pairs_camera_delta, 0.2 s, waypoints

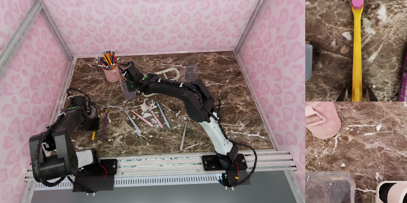R -108 -105 954, -28 -17 94, 93 -30 22, 5. L -309 138 904, 2 36 93, 100 -4 0, 23. Camera 847, -2 -53 -85

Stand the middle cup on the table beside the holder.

R: position x=-3 y=-2 z=-3 rotation rx=+0.9 ry=+0.1 rz=+0.7 grip=-5 | L: position x=+0 y=+0 z=+0 grip=+1
